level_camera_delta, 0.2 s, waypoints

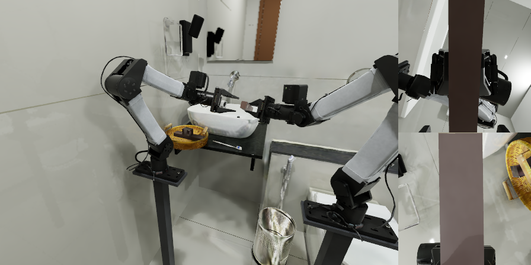R 211 188 736, -64 8 77, -22 93 -29, 28. L 146 167 722, 95 14 -29, 23 -93 29, 51. Camera 429, 0 38 93, 100 0 0

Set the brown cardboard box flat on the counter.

R501503501499500498499 L462498506502504500501
